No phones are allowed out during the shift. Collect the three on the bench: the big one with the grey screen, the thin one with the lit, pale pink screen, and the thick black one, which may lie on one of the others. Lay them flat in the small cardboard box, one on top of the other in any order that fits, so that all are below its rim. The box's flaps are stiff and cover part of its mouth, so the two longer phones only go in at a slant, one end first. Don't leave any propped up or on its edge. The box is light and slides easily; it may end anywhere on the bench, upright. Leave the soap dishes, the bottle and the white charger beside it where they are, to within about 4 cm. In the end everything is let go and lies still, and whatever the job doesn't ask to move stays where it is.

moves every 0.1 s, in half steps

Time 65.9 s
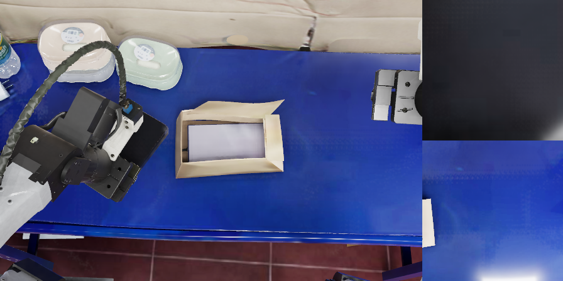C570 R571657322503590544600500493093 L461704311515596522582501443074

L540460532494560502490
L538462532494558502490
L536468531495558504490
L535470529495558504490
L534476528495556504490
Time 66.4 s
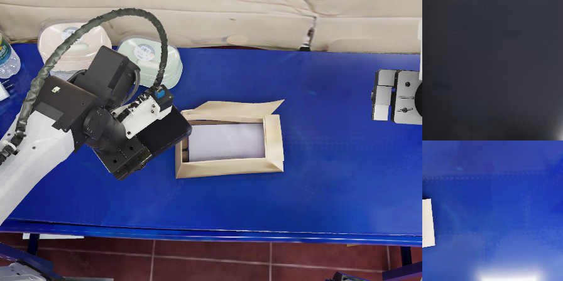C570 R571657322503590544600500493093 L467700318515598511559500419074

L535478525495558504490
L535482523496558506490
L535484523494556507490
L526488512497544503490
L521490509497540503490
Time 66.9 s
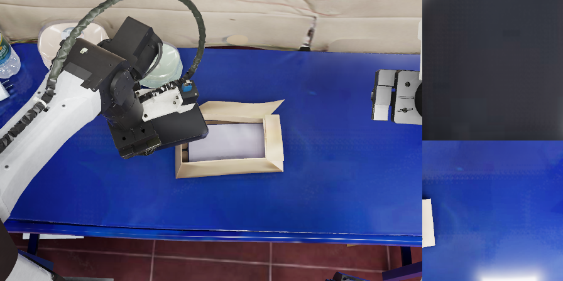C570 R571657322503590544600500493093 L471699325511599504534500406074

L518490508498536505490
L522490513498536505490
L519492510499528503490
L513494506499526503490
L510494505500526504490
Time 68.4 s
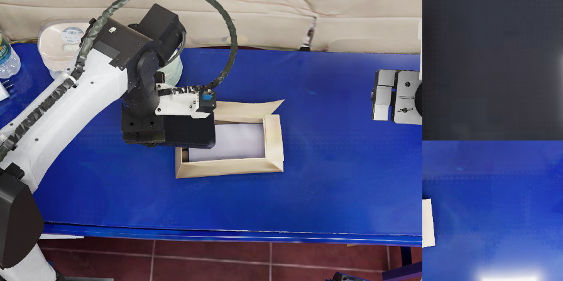C570 R571657322503590544600500493093 L476699329504600500504500400074

L505496496
L503498497
hold
hold
hold
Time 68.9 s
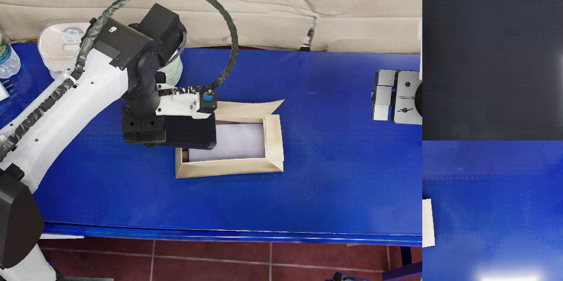C570 R571657322503590544600500493093 L476699328505600500503499400074

hold
hold
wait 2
L509512501
L520526501
L526538501
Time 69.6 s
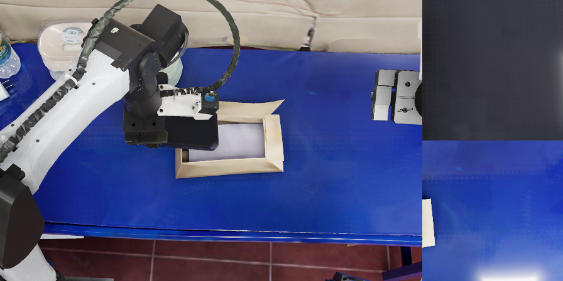C570 R571657322503590544600500493093 L477699328505600500502500400074

L530550501
L529556502
L529556504
L536552503499496498490
L540550504500496496490
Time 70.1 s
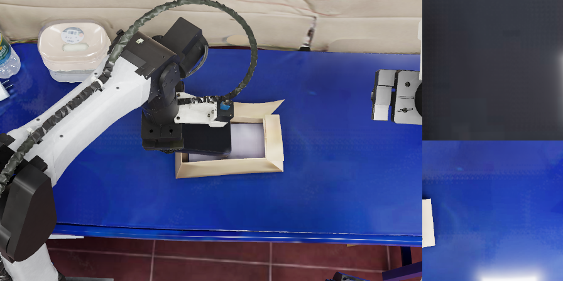C570 R571657322503590544600500493093 L484706328506600499500499400074

L551548504499496492490
L555544505500496489490
L545534504499494492490
L541528506500494489490
L539524507500494489490
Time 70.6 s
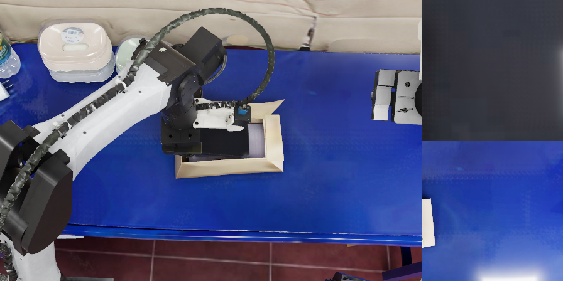C570 R571657322503590544600500493093 L492711328510599498500498400074

L539524507500494489490
L537526507500496489490
L531524508500496489490
L526522507503496490490
L524522506503496490490
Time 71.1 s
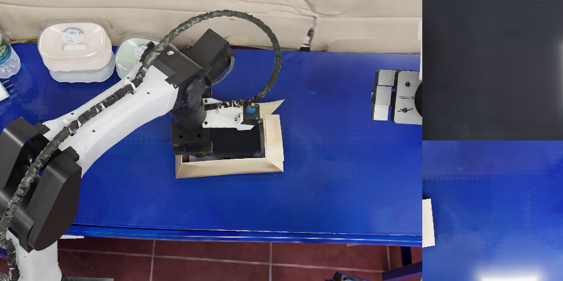C570 R571657322503590544600500493093 L497714329516599499501499400074

L522526502501496491490
L522528500499496492490
L517526500499496492490
L513524499498496494490
L511520500
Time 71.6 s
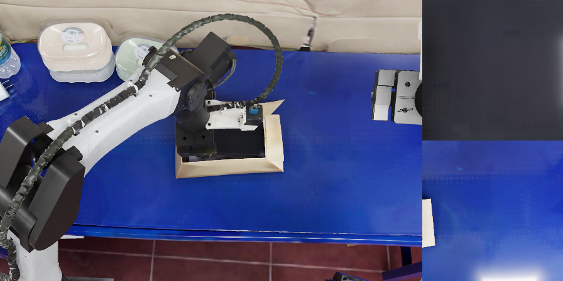C570 R571657322503590544600500493093 L499715329519598499501499400074

L509518501
L509516501
L509516501
L507514502
L504510500
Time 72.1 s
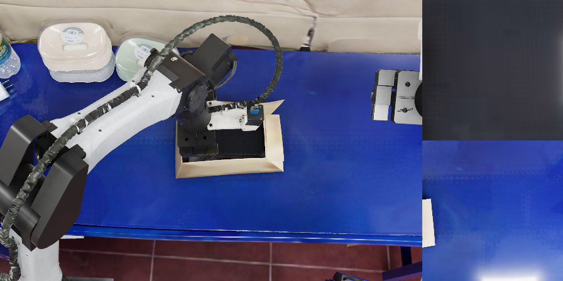C570 R571657322503590544600500493093 L500717329520598499502499400074

L502504499
hold
hold
hold
L500500500501502502514
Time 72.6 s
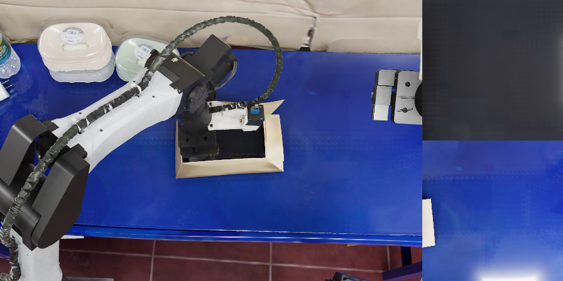C570 R571657322503590544600500493093 L500717329520598499503498400074

L500500500501502502507
L500500500500502500506
hold
L496500500
L493500498
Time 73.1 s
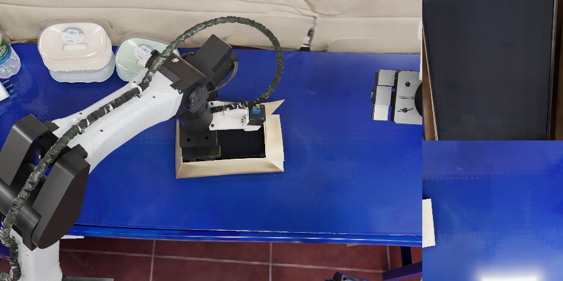C570 R571657322503590544600500493093 L501717329522598499502499400080

L494482500503500501500
L495462504506498498500
L495428504510498492500
L496396501515496488500
L497368493513496484513
L496358484506498483513
L493362471496500484507
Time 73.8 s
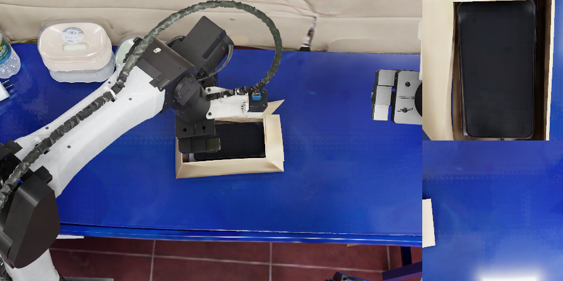C570 R571657322503590544600500493093 L502699329530595506502505400093

L489370459487502488500
L487412460485500495500
L483450468489500498500
L481484473490500502500
L483492483493498503500
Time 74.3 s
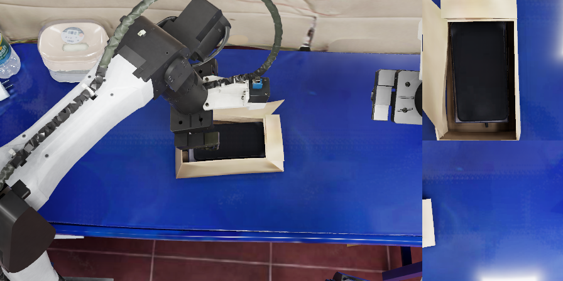C570 R571657322503590544600500493093 L502686325534594500501500400093

L488490490
L489488494
L492488497
L496488500
L496488501
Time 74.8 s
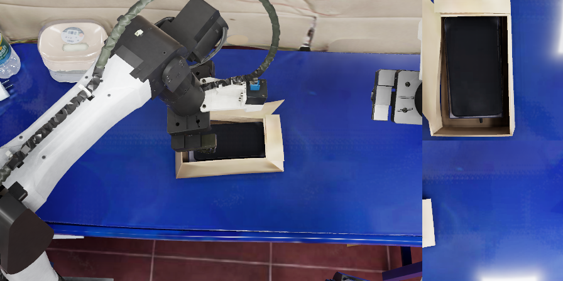C570 R571657322503590544600500493093 L501685324533594499501499400093

L499494503
L501498502
hold
hold
hold
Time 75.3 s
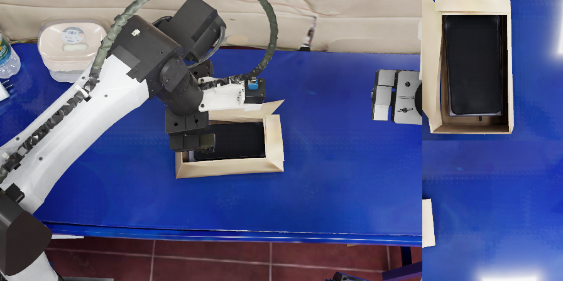C570 R571657322503590544600500493093 L500685324533594499502498400093

hold
hold
hold
hold
hold
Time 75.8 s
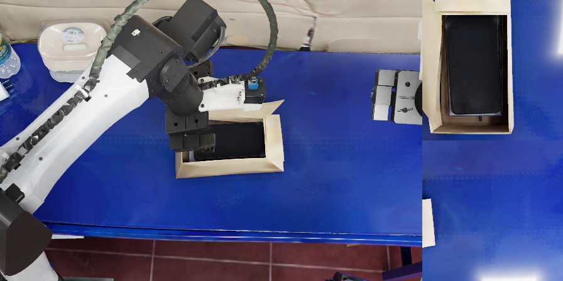C570 R571657322503590544600500493093 L500685324533594499502498400093

hold
hold
hold
hold
hold
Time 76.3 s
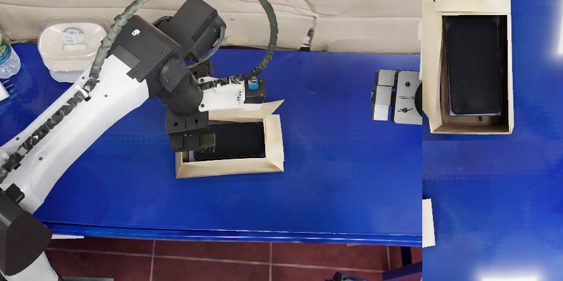C570 R571657322503590544600500493093 L500685324533594499502498400093

done
